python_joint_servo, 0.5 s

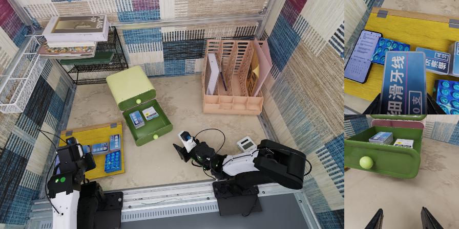R joints 57 72 6 48 18 5, 216 -73 99, 74 59 -32, 62 -78 0, 50. L joints 9 24 29 -57 -10 -6, 161 359 131, 57 26 -78, 33 -94 -8, 53. Camera -150 -21 901, 55 -3 -84, -10 -100 -2
right.servo_j([0.992, 1.264, 0.097, 0.835, 0.310, 0.092])
right.gripper.move(0.050)
left.servo_j([0.157, 0.414, 0.511, -0.988, -0.180, -0.097])
left.gripper.move(0.053)

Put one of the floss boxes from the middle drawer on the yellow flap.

left.servo_j([1.173, 0.498, 0.492, -1.037, 0.559, 0.867])
left.gripper.move(0.012)
